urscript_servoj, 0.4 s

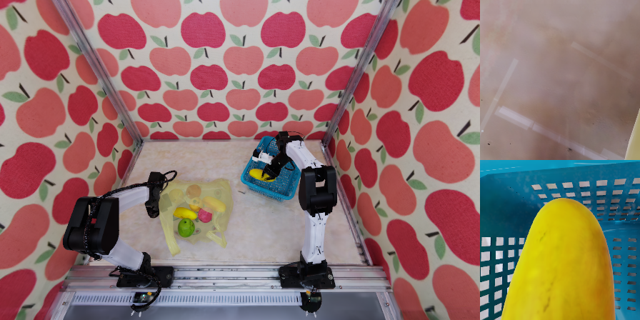R joints 7 120 102 -67 -27 -55, 409 -172 115, 0 46 -89, 89 -40 -21, 49. L joints -2 91 44 -33 -5 -32, 277 311 19, 17 9 -98, 49 -87 0, 5. Camera -129 -59 879, 64 1 -77, 0 -100 -1
servoj([0.1302, 2.1002, 1.7736, -1.1700, -0.4783, -0.9565]) # right
rq_move(122) # right
servoj([-0.0327, 1.5841, 0.7632, -0.5746, -0.0932, -0.5504]) # left
rq_move(243) # left

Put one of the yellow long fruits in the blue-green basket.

servoj([0.0783, 2.0864, 1.5804, -0.9323, -0.5321, -0.9810]) # right
rq_move(135) # right
rq_move(252) # left
